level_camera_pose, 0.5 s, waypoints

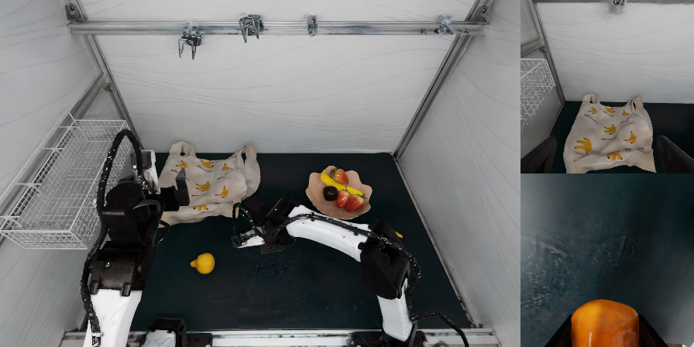R 30 809 413, -7 96 27, -20 -28 94, 54. L -227 494 419, -2 17 98, 100 0 2, 93. Camera 902, 0 76 65, 100 -1 0
R507702353493596527480472594054 L443623355498517598600500502093

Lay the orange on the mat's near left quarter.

R482709326468593518478474594047 L443624355498517598600500502093
